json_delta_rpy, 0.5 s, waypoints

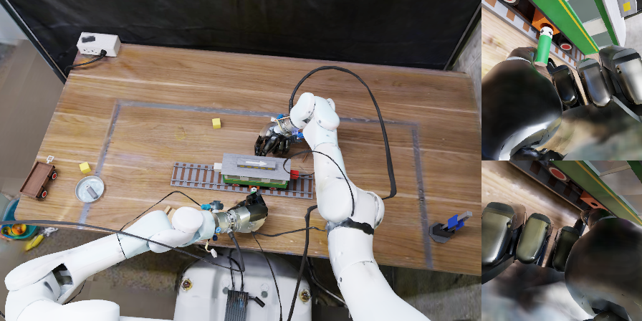R 565 -3 37, -61 56 -56, -70 -4 71, 0, tips 40 -153 235, 40 -158 234, 32 -137 144, 51 -142 133, 63 -144 118. L 428 -1 32, 82 -5 -58, -2 -100 6, 14, tips -38 153 232, -39 177 232, -17 148 143, 1 156 132, 19 161 122. Camera 32 1 1135, 43 4 -90, 9 -100 0

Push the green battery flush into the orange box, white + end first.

{"right": {"position": {"x": -9.8, "y": -0.5, "z": -4.8}, "rotation": {"roll": 0.0, "pitch": 0.4, "yaw": -0.2}, "thumb": {"thumb_x": -0.1, "thumb_y": 0.2, "thumb_z": 0.1}, "index": {"index_x": 0.0, "index_y": 0.1, "index_z": 0.0}}, "left": {"position": {"x": 10.4, "y": 0.4, "z": -0.8}, "rotation": {"roll": 0.0, "pitch": 0.2, "yaw": 0.0}, "grip": 0.00, "thumb": {"thumb_x": -0.1, "thumb_y": -0.2, "thumb_z": 0.1}}}
